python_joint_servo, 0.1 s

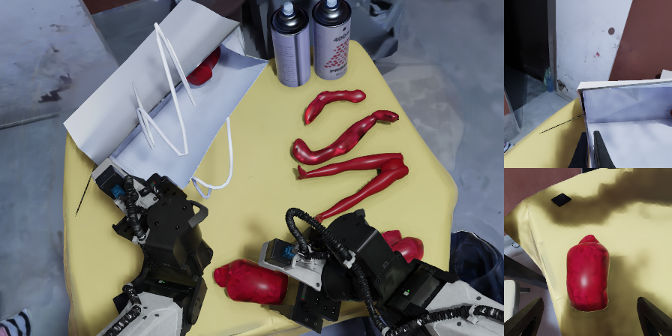R joints 35 67 22 4 -24 -18, 208 1 83, 32 73 -60, 91 -42 -3, 89. L joints -24 86 31 46 -54 -17, 386 205 190, 86 50 -9, 51 -85 16, 6. Camera 9 -10 861, 45 3 -89, -19 -97 -12
right.servo_j([0.618, 1.164, 0.383, 0.065, -0.423, -0.313])
right.gripper.move(0.089)
left.servo_j([-0.427, 1.499, 0.541, 0.798, -0.946, -0.291])
left.gripper.move(0.006)

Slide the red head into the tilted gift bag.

right.servo_j([0.617, 1.144, 0.368, 0.066, -0.422, -0.328])
left.servo_j([-0.425, 1.507, 0.529, 0.802, -0.943, -0.293])
left.gripper.move(0.000)
